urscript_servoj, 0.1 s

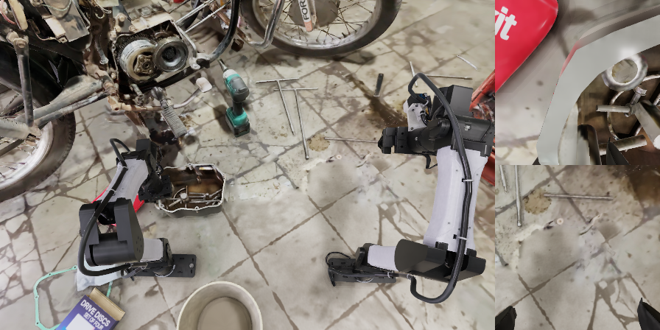R joints -13 76 99 -84 -6 -10, 274 -353 318, 49 0 -87, -1 -100 -1, 92. L joints 8 79 48 -60 1 -10, 205 340 67, 0 -1 -100, 32 -95 0, 39. Camera -160 38 960, 49 2 -87, 3 -100 0
servoj([-0.2255, 1.3344, 1.7273, -1.4710, -0.1015, -0.1821]) # right
rq_move(0) # right
servoj([0.1456, 1.3804, 0.8355, -1.0400, 0.0088, -0.1725]) # left
rq_move(148) # left

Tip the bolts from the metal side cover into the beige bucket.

servoj([0.1457, 1.3852, 0.8323, -1.0392, 0.0087, -0.1722]) # left
rq_move(149) # left
